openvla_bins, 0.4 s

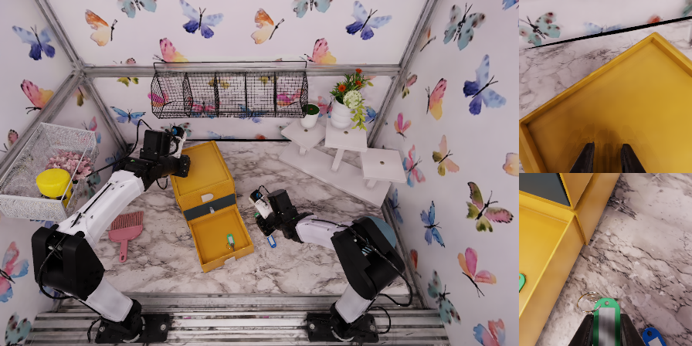R 4 162 933, -48 7 88, 71 -55 43, 20. L -253 -37 867, 17 -13 98, 97 19 -14, 21. Camera 893, 0 -62 -78

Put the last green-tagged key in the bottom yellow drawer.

97 128 94 124 119 107 54 128 128 128 128 127 128 59
